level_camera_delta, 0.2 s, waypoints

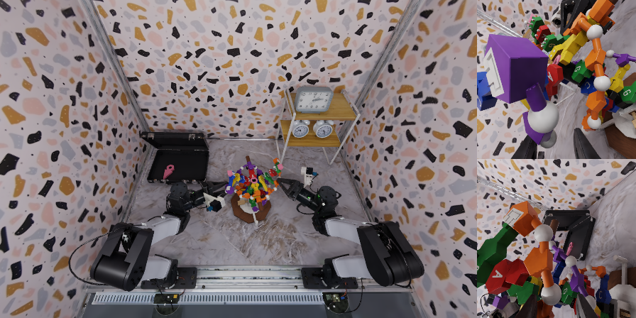R 188 685 446, -78 1 63, 27 91 32, 32. L -37 683 415, 90 3 44, 21 85 -48, 34. Camera 879, 2 77 64, 100 -2 0

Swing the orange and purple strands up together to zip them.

R501492507502502500501 L501494506502500500501
